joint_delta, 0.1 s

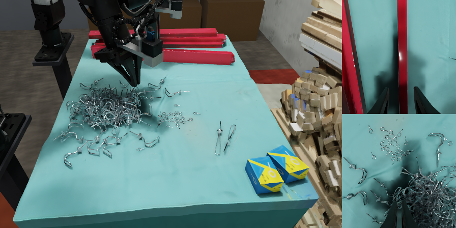R joints 34 94 62 -51 19 75, 285 -104 74, 29 -20 -94, -67 -74 -5, 7. L joints -18 92 57 -33 -2 -8, 339 128 65, 37 -8 -93, -16 -99 2, 36. Camera 331 -604 391, 6 76 -64, 100 -7 0

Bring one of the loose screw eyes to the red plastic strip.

R523524593421410573495 L511465516436482412499
